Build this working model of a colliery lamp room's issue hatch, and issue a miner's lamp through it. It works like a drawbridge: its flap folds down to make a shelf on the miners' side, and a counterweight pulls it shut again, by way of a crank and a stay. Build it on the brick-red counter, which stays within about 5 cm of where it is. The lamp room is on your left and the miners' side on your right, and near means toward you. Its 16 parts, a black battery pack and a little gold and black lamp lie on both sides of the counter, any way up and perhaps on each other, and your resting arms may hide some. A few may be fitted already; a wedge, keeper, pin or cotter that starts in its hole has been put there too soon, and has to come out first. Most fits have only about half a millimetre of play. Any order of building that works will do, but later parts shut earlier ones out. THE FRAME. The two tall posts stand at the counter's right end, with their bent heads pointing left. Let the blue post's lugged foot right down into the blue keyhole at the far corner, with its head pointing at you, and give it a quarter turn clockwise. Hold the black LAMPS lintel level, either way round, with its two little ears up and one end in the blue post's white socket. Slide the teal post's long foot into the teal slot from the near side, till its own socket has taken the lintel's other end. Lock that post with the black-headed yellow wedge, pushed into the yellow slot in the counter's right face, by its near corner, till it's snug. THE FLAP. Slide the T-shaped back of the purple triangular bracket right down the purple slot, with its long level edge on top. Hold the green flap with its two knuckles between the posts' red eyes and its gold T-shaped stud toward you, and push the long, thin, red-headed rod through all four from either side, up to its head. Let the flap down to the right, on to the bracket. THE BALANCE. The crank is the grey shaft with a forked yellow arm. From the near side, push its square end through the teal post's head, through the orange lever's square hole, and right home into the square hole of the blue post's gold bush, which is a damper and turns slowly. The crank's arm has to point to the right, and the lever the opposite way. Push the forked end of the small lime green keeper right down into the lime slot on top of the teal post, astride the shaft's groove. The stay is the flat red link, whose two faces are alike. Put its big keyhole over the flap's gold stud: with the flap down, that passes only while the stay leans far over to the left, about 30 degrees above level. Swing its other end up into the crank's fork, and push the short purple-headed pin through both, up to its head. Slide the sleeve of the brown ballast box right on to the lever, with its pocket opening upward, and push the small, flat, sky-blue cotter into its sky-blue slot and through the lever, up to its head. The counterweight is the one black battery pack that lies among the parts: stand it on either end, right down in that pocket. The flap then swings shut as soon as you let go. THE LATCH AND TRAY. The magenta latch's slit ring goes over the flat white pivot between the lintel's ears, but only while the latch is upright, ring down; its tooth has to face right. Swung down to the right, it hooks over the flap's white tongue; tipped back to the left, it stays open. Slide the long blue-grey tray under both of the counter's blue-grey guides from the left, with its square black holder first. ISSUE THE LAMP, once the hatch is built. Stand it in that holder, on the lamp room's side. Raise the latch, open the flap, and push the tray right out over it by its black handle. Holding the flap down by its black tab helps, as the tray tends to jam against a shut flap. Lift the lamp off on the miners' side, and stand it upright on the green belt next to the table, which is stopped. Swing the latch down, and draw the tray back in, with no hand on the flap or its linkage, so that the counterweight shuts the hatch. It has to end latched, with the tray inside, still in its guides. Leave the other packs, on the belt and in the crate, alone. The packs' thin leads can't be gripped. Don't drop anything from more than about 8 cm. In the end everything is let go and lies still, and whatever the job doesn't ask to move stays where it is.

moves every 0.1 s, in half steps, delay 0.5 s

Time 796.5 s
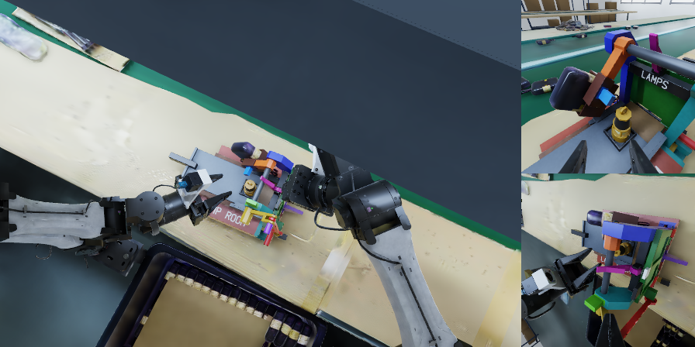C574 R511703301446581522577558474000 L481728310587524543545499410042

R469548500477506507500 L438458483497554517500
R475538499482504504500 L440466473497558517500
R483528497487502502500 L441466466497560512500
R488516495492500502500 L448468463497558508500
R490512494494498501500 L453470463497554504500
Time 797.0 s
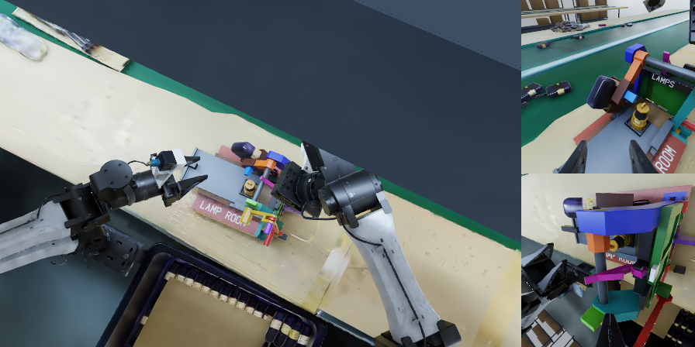C574 R507709301443581514572557460000 L468718318589528536536502407042

R490512494 L457470463499550498500
R491512495 L460468464501546497500
R493512495 L460468468502540495500
R496510495 L460466468504536494500
R499506494 L473472467504528494500
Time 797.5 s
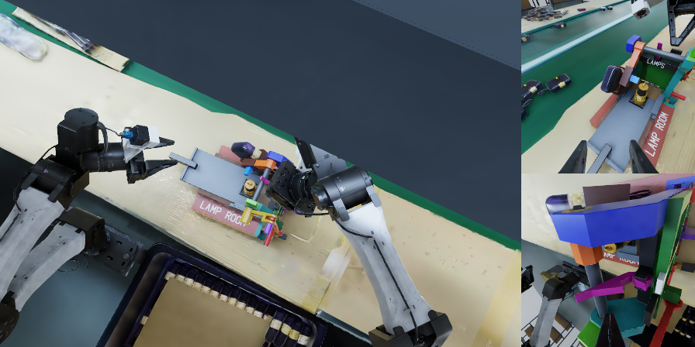C574 R505712301442581511570556456000 L455713323590540515516501401042

R500502496 L489470463506520490500
L500470464505512491500
L504472476502506490500
L504472485502502490500
L504472489502502490500
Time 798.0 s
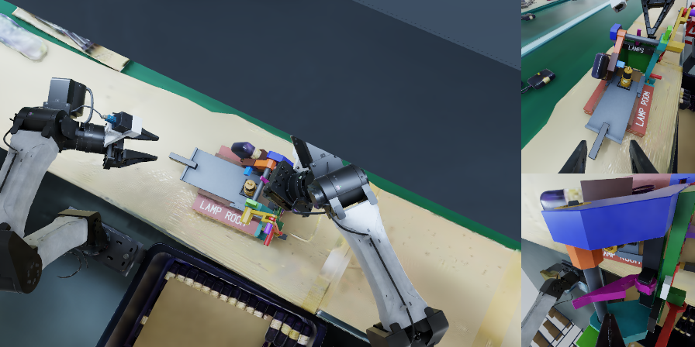C574 R504714301442581509570556455000 L446713324589545496497498400042

L504476494501500493500
L503482496
L501492497
hold
hold
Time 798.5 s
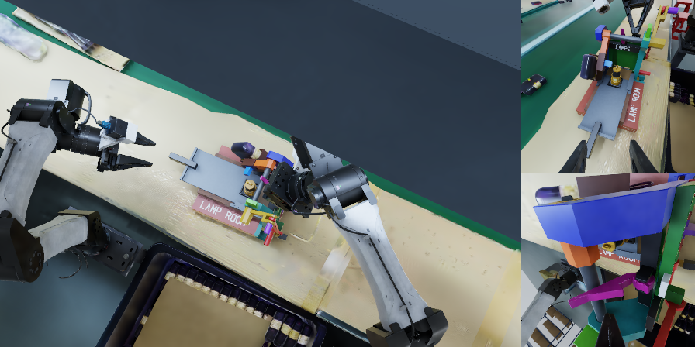C574 R504714301442581508570555455000 L446711320590543491490500400042

hold
hold
hold
hold
hold
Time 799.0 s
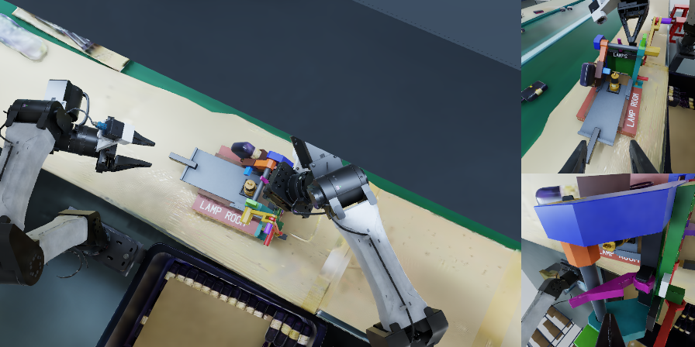C574 R504714301442581508570555455000 L446709319591541491490501400042

hold
hold
hold
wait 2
R501512502
R501522502
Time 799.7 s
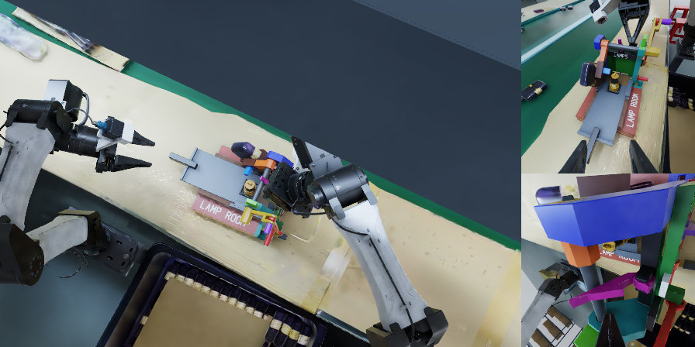C574 R504714301442581508570555455000 L446709319591541491491500400042

R501530502
R503530501
R501520502
R502512504506500504500
R510502497506500504500
R517490494506500504500
R533474490510502502500
R547468486511502504500
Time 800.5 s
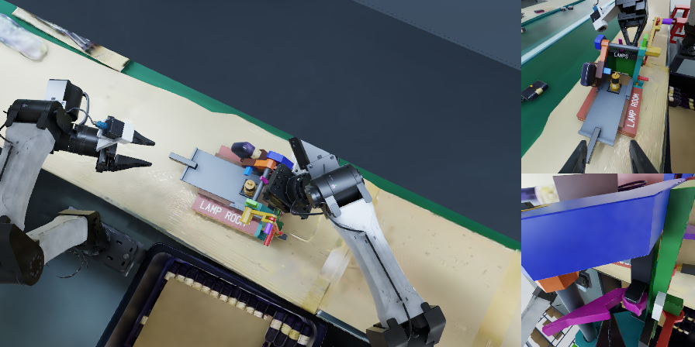C574 R503720301443582507571553454000 L446709320591541492491500400042

R560466482510500502500
R568468480510500502500
R573480476506500499500
R567488469
R561490470507498501500
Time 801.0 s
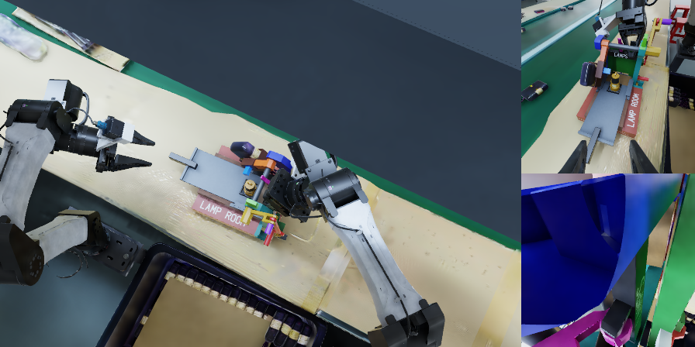C574 R505724299442581505571553453000 L446709320591541492491500400042

R559492471508496503500
R558494474510496502500
R555496475510496502500
R552504475510496502500
R550508475508496503500
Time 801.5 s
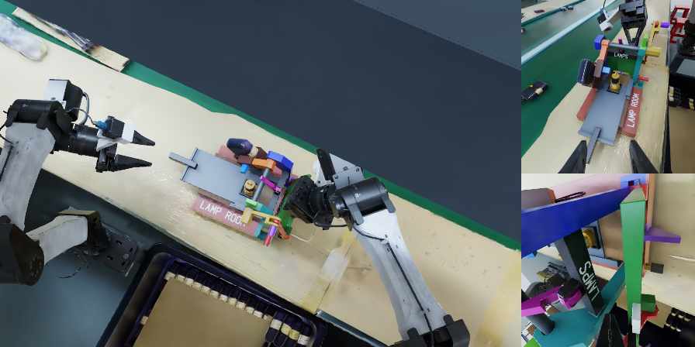C574 R517724295443582506570553452000 L446709320591541492491500400042

R549514476508496503500
R548516479508496503500
R543520479510496502500
R540524481510498502500
R536526482510498502500
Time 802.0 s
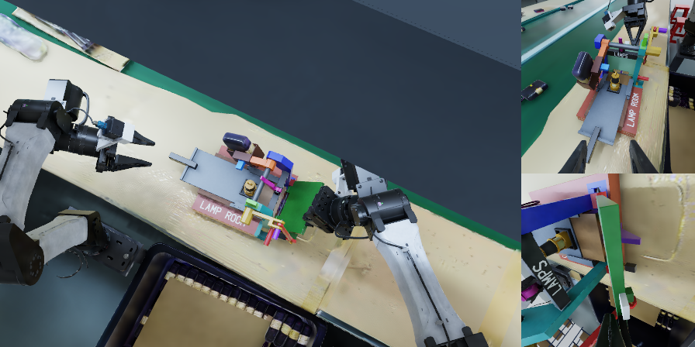C574 R527728291443582506570553452000 L446709320591541492491500400042

R533530486510498502500
R531530490510498502500
R526530490510498502500
R522526494510498502500
R517522494510498502500
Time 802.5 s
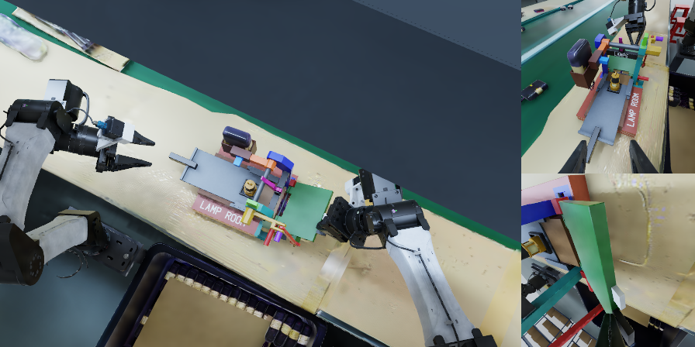C574 R534736287443582506570553452000 L446709320591541492491500400042

R513520496507498501500
R512522497507498501500
R512524497
R513530494
R513524494
